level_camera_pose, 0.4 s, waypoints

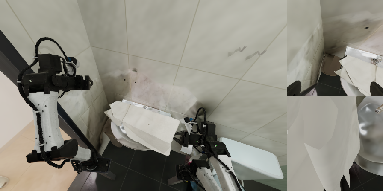R 171 642 249, -91 30 28, 40 76 51, 9. L -308 439 448, 12 69 71, 99 -9 -9, 94. Camera 850, 2 77 64, 100 -2 0
R543661312409530528540576551009 L423610362512569571599491491094

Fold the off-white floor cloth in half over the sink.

R542657312408528527539576552000 L423610362513569571599491491094
